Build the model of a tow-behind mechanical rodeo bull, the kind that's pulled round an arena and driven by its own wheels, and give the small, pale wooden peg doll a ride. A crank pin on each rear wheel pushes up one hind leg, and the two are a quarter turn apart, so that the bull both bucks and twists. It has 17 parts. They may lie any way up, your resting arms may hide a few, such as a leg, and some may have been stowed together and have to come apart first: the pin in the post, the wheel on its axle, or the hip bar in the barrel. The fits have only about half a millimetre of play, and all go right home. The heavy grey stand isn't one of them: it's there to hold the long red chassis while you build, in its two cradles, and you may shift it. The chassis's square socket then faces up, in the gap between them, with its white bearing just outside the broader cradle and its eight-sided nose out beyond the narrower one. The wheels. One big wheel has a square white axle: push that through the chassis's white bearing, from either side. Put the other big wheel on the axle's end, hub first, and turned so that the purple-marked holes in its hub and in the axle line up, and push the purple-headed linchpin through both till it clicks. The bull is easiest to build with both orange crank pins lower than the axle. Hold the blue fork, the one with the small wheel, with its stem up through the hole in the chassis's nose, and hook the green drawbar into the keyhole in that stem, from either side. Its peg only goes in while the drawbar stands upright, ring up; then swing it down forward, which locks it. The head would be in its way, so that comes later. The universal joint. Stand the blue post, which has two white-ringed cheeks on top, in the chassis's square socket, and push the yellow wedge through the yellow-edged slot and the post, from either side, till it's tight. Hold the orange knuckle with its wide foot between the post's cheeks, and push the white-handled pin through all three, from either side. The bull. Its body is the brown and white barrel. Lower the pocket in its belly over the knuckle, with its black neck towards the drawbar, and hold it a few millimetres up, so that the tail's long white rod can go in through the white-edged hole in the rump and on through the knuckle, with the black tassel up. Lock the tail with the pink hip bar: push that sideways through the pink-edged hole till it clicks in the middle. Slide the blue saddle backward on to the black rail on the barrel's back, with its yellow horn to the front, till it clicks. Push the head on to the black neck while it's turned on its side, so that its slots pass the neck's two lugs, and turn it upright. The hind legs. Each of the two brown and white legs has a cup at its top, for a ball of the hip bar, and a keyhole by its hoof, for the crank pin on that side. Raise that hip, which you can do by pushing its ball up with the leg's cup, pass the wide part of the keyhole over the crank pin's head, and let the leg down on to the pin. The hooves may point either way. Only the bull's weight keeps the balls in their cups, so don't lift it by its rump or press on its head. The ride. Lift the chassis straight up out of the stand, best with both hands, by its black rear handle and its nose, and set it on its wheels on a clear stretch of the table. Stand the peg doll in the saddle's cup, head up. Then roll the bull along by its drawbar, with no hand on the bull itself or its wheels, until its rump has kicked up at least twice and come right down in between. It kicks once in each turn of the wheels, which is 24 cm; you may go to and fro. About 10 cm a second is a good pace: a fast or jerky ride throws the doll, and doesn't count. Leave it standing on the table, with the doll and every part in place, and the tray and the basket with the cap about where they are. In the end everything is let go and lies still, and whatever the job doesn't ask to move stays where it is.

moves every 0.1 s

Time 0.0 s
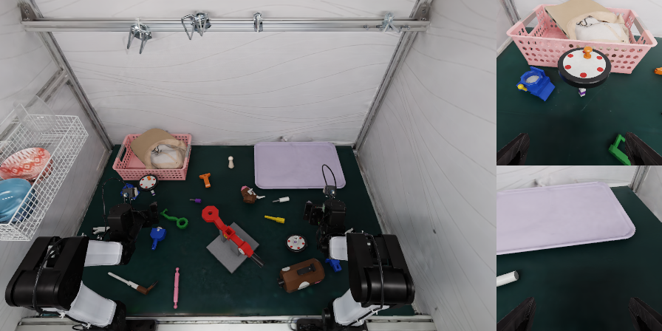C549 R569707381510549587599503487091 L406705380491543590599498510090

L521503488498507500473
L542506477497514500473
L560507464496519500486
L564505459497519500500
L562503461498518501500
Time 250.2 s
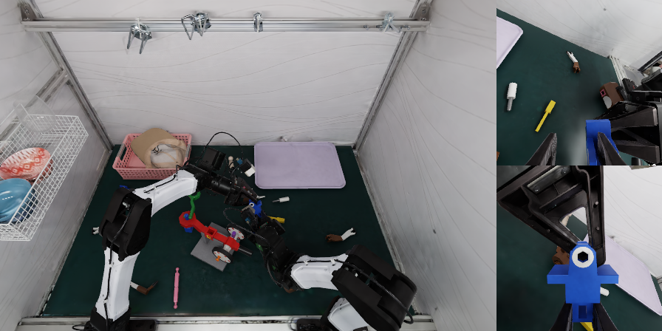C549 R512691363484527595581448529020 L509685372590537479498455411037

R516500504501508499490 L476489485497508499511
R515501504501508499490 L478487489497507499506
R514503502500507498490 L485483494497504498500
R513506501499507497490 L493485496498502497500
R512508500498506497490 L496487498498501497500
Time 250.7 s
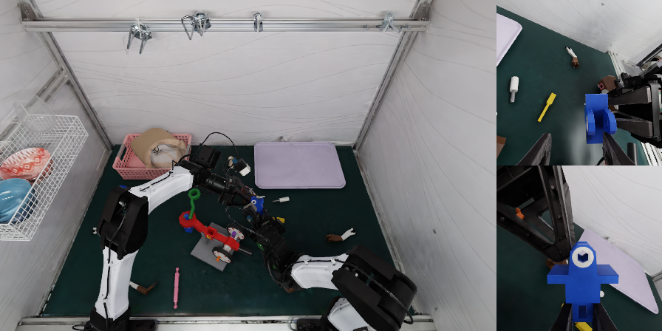C549 R513689365488524596583449523020 L504685372589539477496456410048

R510509500497504497490 L496488497498501497500
R505509499497502498490 L496488498499501497500
R497506496498498499490 L495489501
R493504496498496500490 L495490502
R494503497499496500490 L495491502
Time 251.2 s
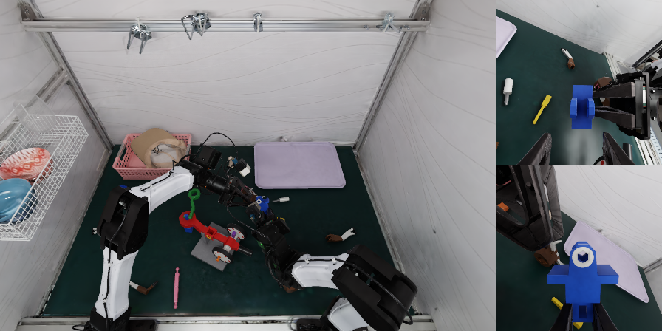C549 R517691365494526596582447519020 L504684370590537475494454411048

R494502497499497500490 L495491503
R494501498500497501490 L495492503
R495501498 L496493502
R497501499 L498496502
R498501499 L498498503
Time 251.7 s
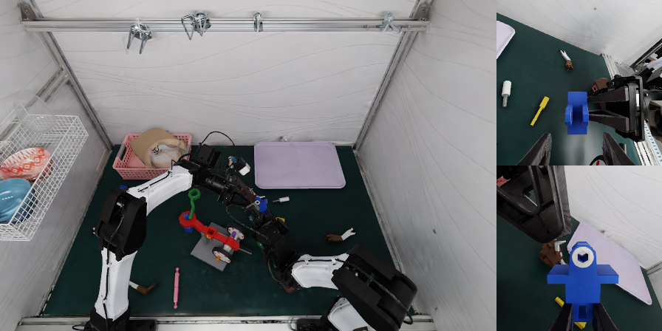C549 R516691365492526596582447521020 L504682370590536474493454411048

L498499503
L499500503
hold
R501502500
R501502500
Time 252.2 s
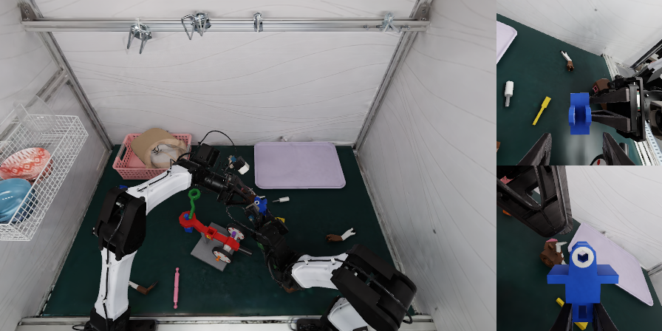C549 R516691365491526596582448522020 L504681370590536475493455411048

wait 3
L508503500
L515504500501498501500
L519506499
L521510497
L520514495
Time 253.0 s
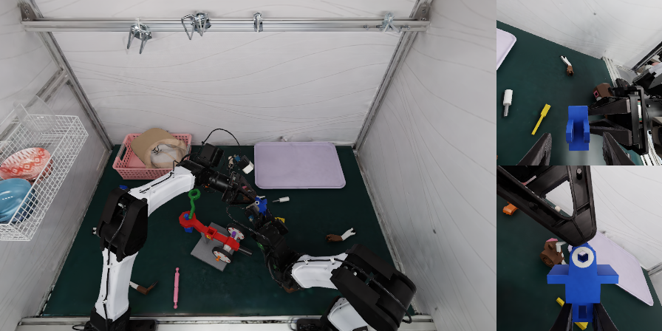C549 R516691365491526596582447522020 L508680370591535476492457410048

L516517496498498503500
L513518498498498503500
L511519499498498503500
L509520499497498503500
L508522498497498504500
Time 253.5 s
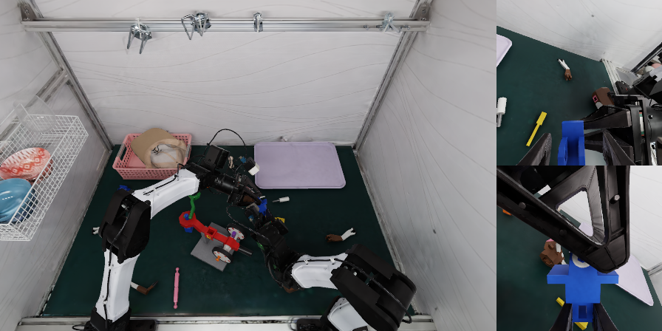C549 R516691365491526596582447522020 L512679368591534476491458410048

L506523498497498504500
L504524498496498504500
L503524498496499505500
L502523498496499505500
L502523498497499505460
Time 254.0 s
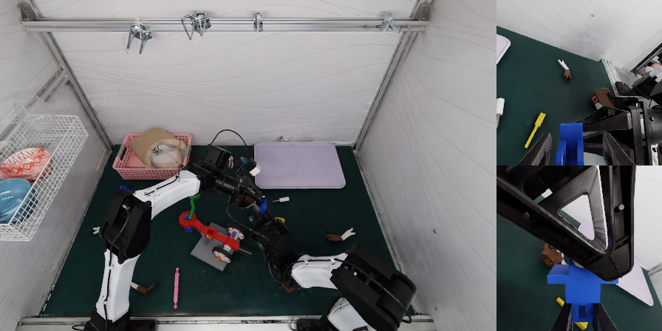C549 R516691365491526596582447522020 L513680368591534476492458410038

L502523498497499504460
L503521497496499504473
L503521494495500503477
L503520495496500503477
L503520495496500503477
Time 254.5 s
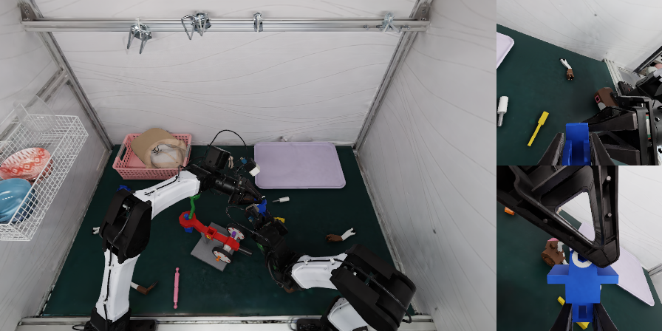C549 R515691364491526596582447522020 L513681369591534477493458410024

L503518495496500504490
R500498501 L502517496496500504490
R499496501 L502515496497500504490
R499494502 L501512496498500504490
R498493502 L501510496498500503490
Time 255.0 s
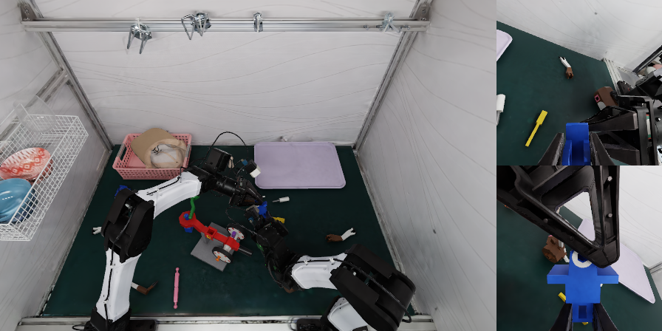C549 R516693364491528595582447523020 L513683368591534476493456410024

R498492502 L501509497499500503490
R498492502 L501509497499500503490
R498492502 L501508497
R498492502 L501507497
R498492502 L501507497
R498492502 L501507497
R498492502 L501507497
R498492502 L501507497
R498492502 L501507497
R498492502 L501507497
R498492502 L501507497
R498493502 L501507497
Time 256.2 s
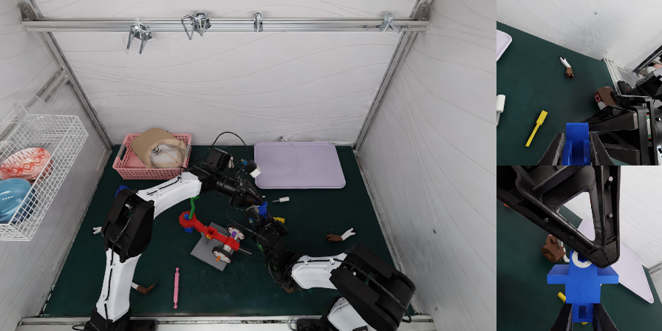C549 R516693364492528596581446523020 L513683368591534476493456410024

R498493502 L501507497
R498493502 L501507497
R498493502 L501507497
R497493502 L501508497498500503490
R497494502 L501508497498500503490
R498494502 L501508497498500503490
R498494502 L501508497498500503490
R497494502 L501508497498500503490
R497494501 L500508497498500503490
R497494501 L500508497498500503490
R498494501 L500508497498500503490
R498494501 L500508497498500503490
R499499500500500500490 L500508497498500503490
R501503499499500497490 L500508497498500503490
R500502500499500498490 L500508497498500503490
R500501500499500499490 L500508497498500503490
R500501500499500500517 L500508497498500503490
R500501500499500500517 L501508497498500503490
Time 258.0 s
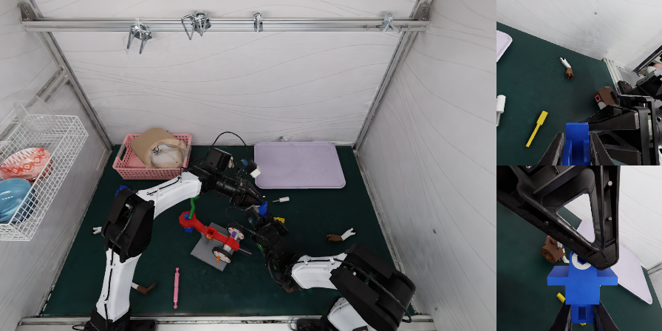C549 R516692364491527596581446523028 L514684368591535476493457410024

R500502499499500499514 L501508497498500503490
R506512497497501497500 L498502499
R505511496497501497500 L497502499
R504511496496500497500 L498502499
R504511496497500497464 L497496502499500498490
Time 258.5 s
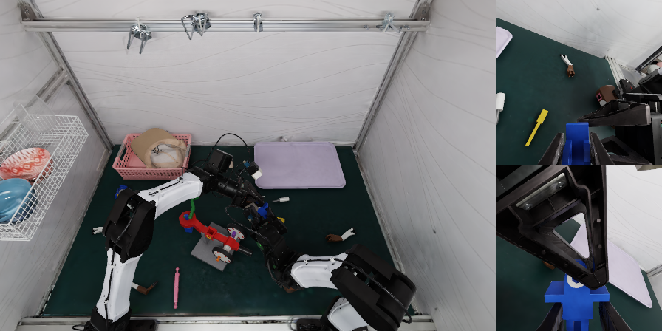C549 R515691365490526596581447523031 L514684368590536476494457410024

R504511496497500497464 L496491505500500496490
R507509498498502497511 L495493505500500497490
R507509498498502497511 L494495505499499498490
R507509498498502497510 L494495505
R505510497497501497500 L495494505
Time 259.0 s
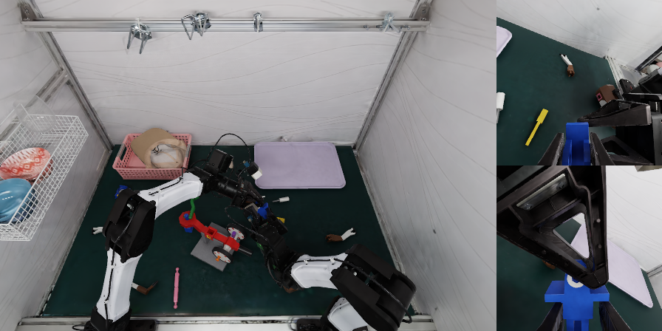C549 R515690365491525596582447522035 L514685368590536476494457410024

R511524479485495493500 L496493505
R518539462473489488500 L496493505
R514545462462473490500 L477486498503501501490
R508554470454460491500 L458481494508501506490
R515555485455463489500 L433478483521505518490
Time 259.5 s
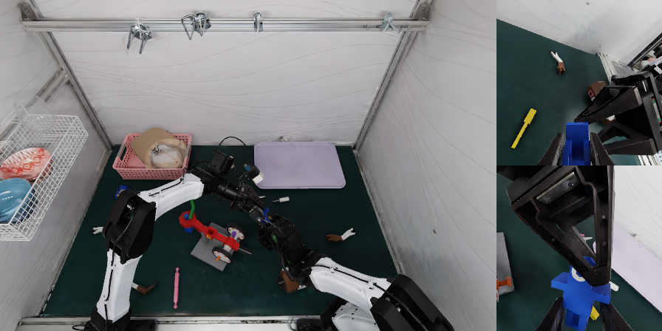C549 R514691359461544581571458557037 L513684363588537471488458410024

R528550494460472485500 L414473471531509529490
R545552497462481481500 L414473468530511531490
R559559500462488477500 L419480466523512530490
R546561488458483480500 L438482461516519524490
R523559470454473486500 L455478469520525517490
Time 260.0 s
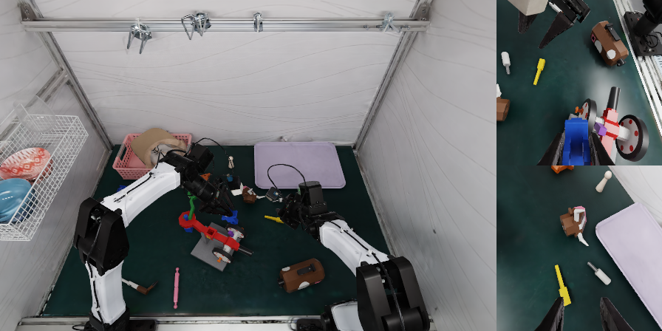C549 R530694372459567562556464575037 L489681358569570479486485402024

R517554462451471490500 L457479467517527517490
R519550457449472492500 L455482461512528518490
R514545462456479493500 L458487461509528516490
R508541466464486494500 L468487478514528510490
R499534469473494498500 L484488495514517502490
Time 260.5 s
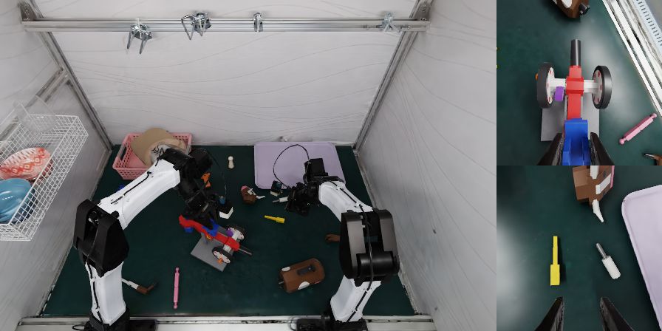C549 R537704379461587529531483593037 L475684347541586469454490412024

R495530474480499500500 L498491505512507496490
R494527470481500501500 L502493508509499495490
R494526466480499502500 L504495509507496495490
R495527463478499502500 L503495508505497496490
R495527462477499502500 L501495507504498497490
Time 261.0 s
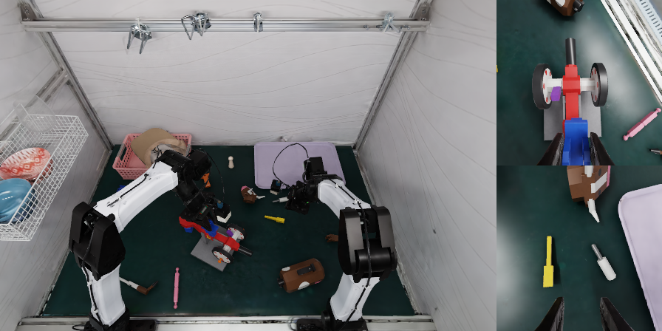C549 R538705381461587530531481593037 L475684346541587471451494413024

R495527462477499502500 L501495507504498497490
R495527462477499502500 L501495506504498497490
R495526462478499502500 L501495507504498497490
R495526462478499502500 L501495507504498497490
R495523463479499502500 L501495507504498498490
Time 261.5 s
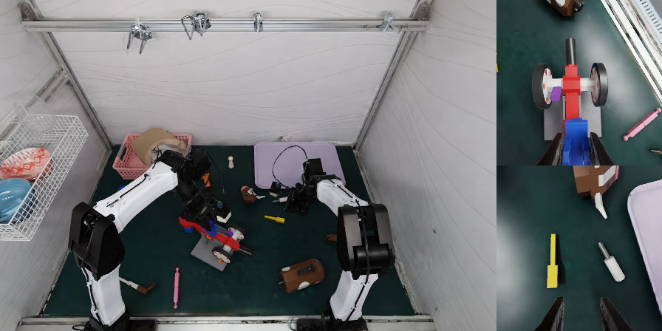C549 R537708379461588525531486594037 L475684346541587471451495413024

R496516466482500502500 L501495507503498498490
R497510471486500501500 L501495507504498497490
R499506476489500501500 L501495507503498498490
R500506481491500500500 L502495506503498498490
R501505485493500500500 L502496506503499498490
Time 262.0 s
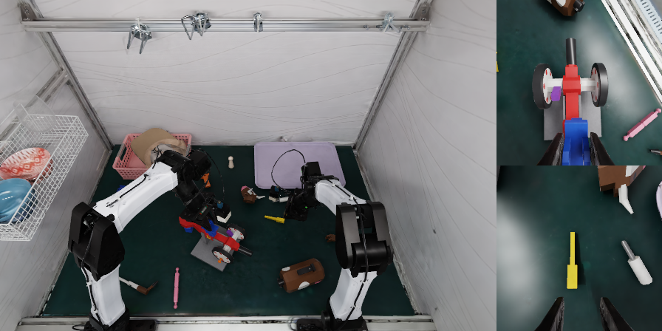C549 R536711373459590516531497595037 L475684346541587471451495413024

R502504490495500499500 L502495505503499498490
R501502494 L503496505503500498490
R501501498 L502496504503500498490
L502496503503500498490
L502496503503500498490
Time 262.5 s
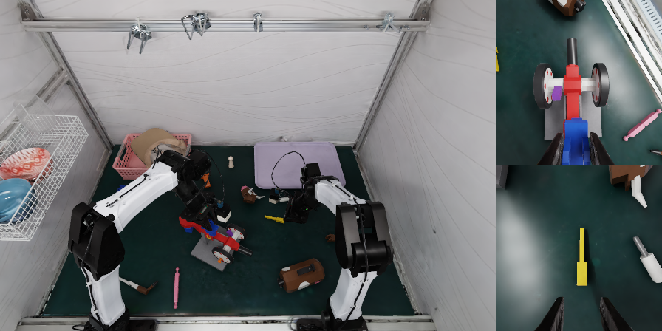C549 R536711371459590513531501595037 L475684347542587472452495413024

L501496502502500498490
L501496501
L500495499
L500495498
L500495498
L500496499
L500496499
L500496499
L500496499
L500497498
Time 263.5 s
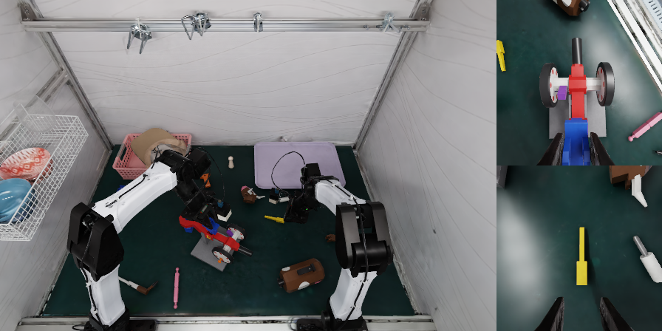C549 R536711371459590513531500595037 L475684348543587474452498412024

L500497498
L501498498
L501499498
hold
hold
hold
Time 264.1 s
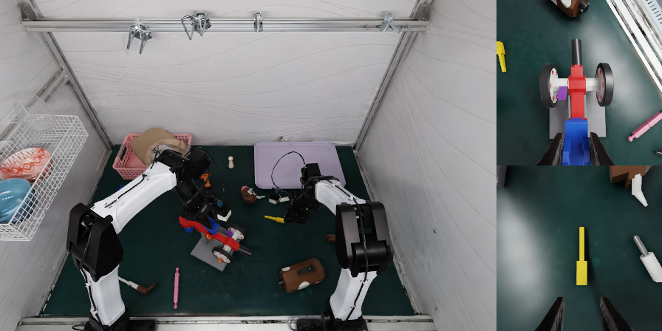C549 R536711371460591513531500595037 L475683348543586474452498412024

hold
hold
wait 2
L496500500502498507490
L492500499503497513490
L490501501507496518490
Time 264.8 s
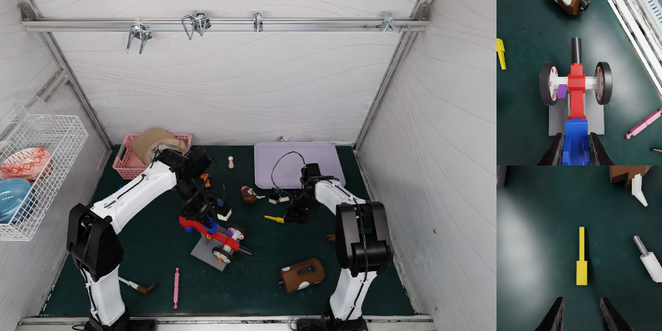C549 R536711371460591513531500595037 L475682348540588476453497412024

L490503501509496520490
L492505501509497519490
L492505503509497517490
L496504504507498511490
L499504504504499505490
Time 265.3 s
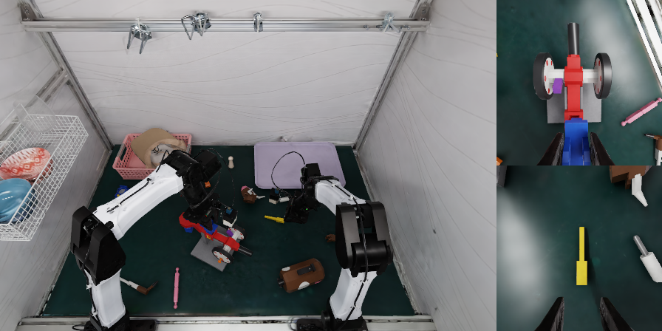C549 R536711371460591513531500595037 L475682347526595483453497412024

L499503504503499502490
L499503505503499502490
L499503505503499502490
L499503505503499502490
L499503505503499502490
L499503505503499502490
L499503504502499502490
L499503503
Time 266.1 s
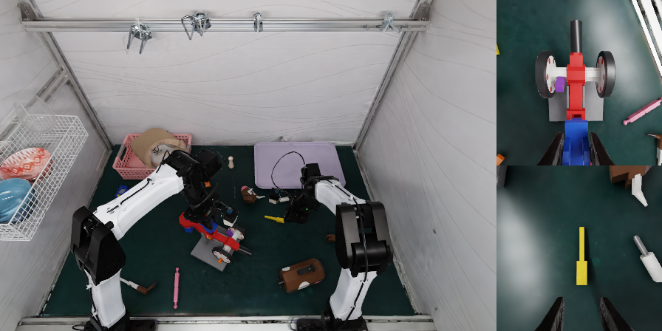C549 R536711371460591513531500595037 L475683347526595484454498411023

L499502501
L500502500
L500502499
hold
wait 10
L501501501501502498490
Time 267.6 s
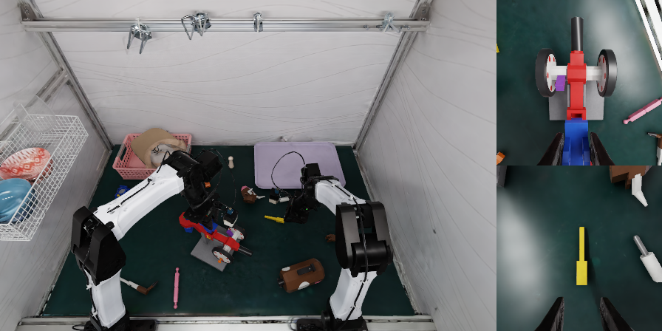C549 R536711371460591513531500595037 L475683348525596485454498411023

L503501502501503495490
L501501501501502496490
L500499500501501497490
L500496500
L500495499
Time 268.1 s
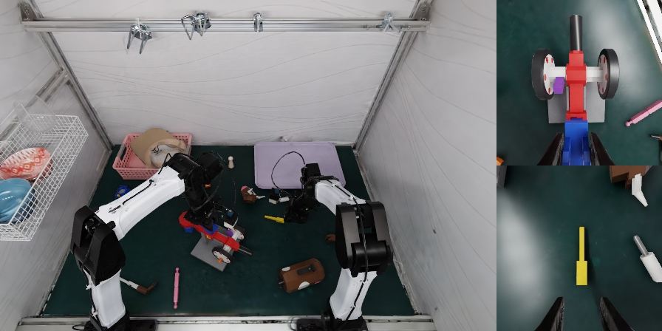C549 R536711371460591513531500595037 L475685347525596485453498412023

L500494499
L500494499
L500494499
L500494499
L500495499
L500496500
hold
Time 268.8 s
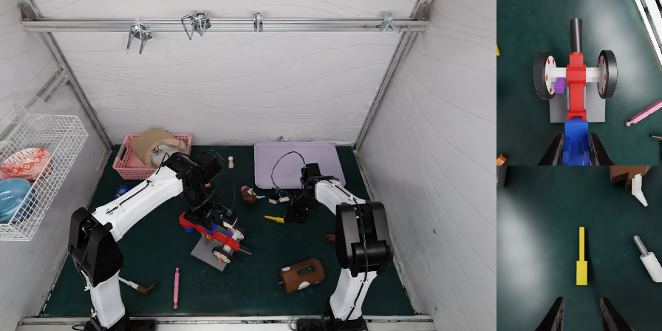C549 R536711371460591513531500595037 L475684347527595486453500412023

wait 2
L501503501
L501505503501500500490
L500505501
L499505500499500501490
L500503501
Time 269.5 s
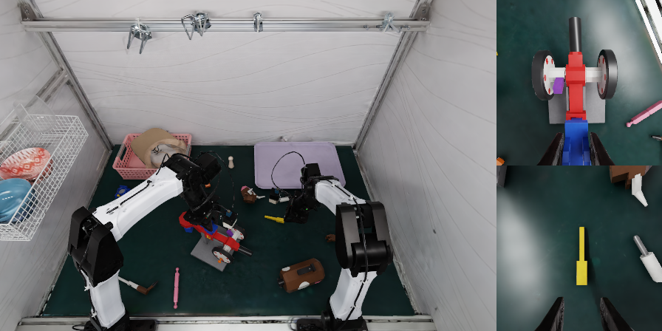C549 R536711371460591513531500595037 L475685347527595485452500412023

L500502502500500500490
L501503502
L502505503501500500490
L501506502
L500505500500500500490
L500504500
hold
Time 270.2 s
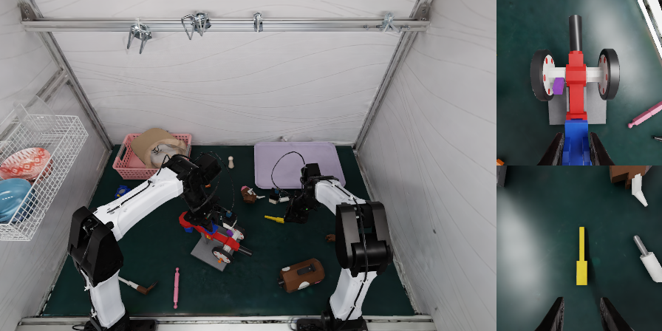C549 R536711371460591513531500595037 L475686347527595485452500412023

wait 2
L502504501500500499490
L504506503501501498490
L504508503
L503509504501500499490
L503509503
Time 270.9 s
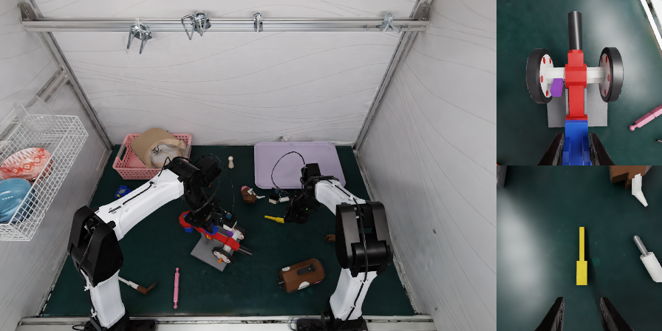C549 R536711371460591513531500595037 L475689347527595485452500412023

L502509503
L502507501
L500504500500499500490
L501503500
L501503500
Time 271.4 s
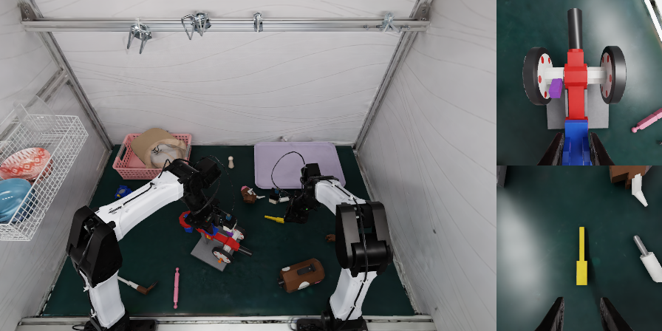C549 R536711371460591513531500595037 L475690347528595485452501412023

L501503500
L501503500
L501503500
L501503500
L500503500
L500503500
L500503500
L500502500
L500503500
L500502500
L500502500
L500502500500501500515
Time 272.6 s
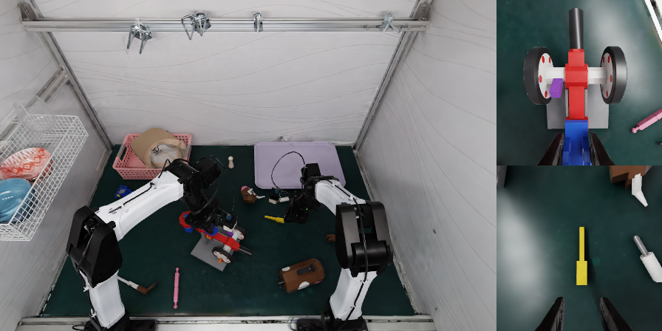C549 R536711371460591513531500595037 L475690347528595486453500412023

L500502500500501500515
L500502500500501500514
hold
L501498502
L501498501
L492482496497501502500
L483467490493501503500
